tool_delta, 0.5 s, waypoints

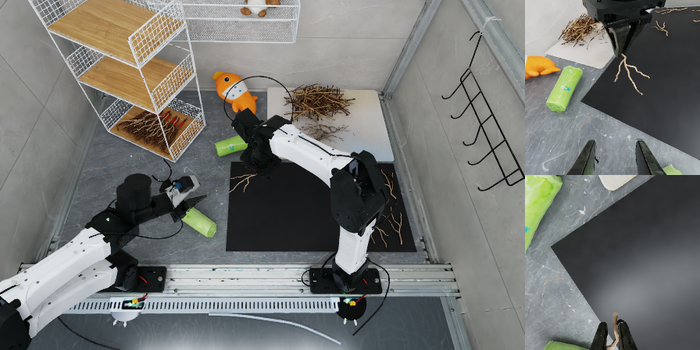R 5 771 474, -9 97 21, 85 19 -50, 8. L -157 740 381, 74 39 55, 49 24 -84, 34. Camera 891, 2 86 51, 100 -3 0

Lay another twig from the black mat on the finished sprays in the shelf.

R503488490502504521492 L488496499505496497501
